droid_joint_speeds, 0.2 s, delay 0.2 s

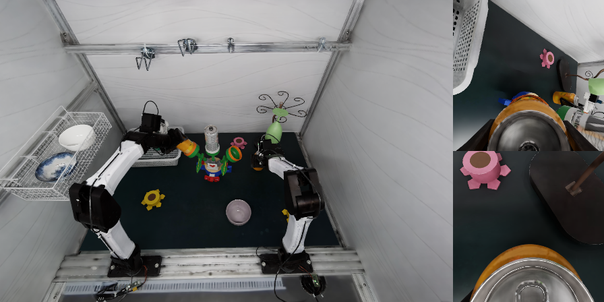R joints 7 107 69 -14 4 6, 475 -252 79, 62 1 -78, 0 -100 -1, 66. L joints -14 101 97 -41 19 -41, 459 144 253, 57 -47 -68, 13 -76 63, 66. Camera -135 -60 882, 65 -1 -76, -2 -100 0

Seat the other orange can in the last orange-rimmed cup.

[-0.04, -0.57, -0.12, -0.36, -0.12, 0.18, 0.71, 0.00, 0.00, 0.00, 0.00, 0.00, 0.00, 0.72]
